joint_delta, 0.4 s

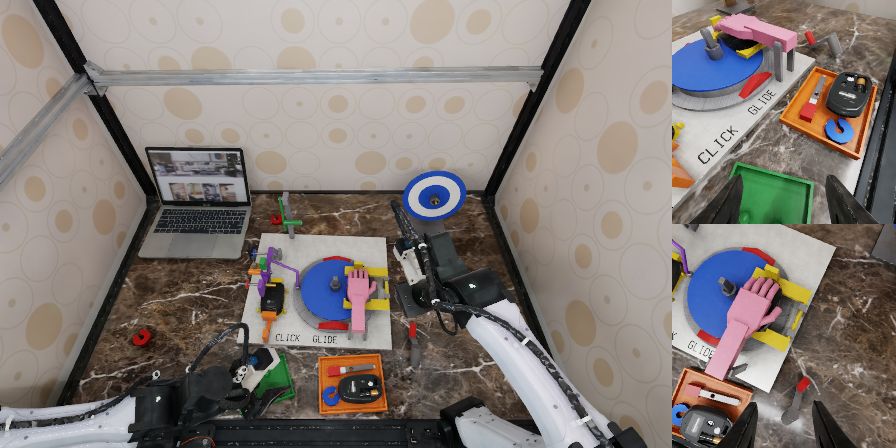R joints 22 61 61 -59 1 -1, 242 -211 201, 46 19 -87, 37 -93 0, 42. L joints -72 38 6 2 -13 -7, 113 71 81, 46 -73 -51, -85 -53 -1, 64. Camera -135 -54 879, 65 0 -76, -1 -100 0

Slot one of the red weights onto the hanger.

L400462522268183212501
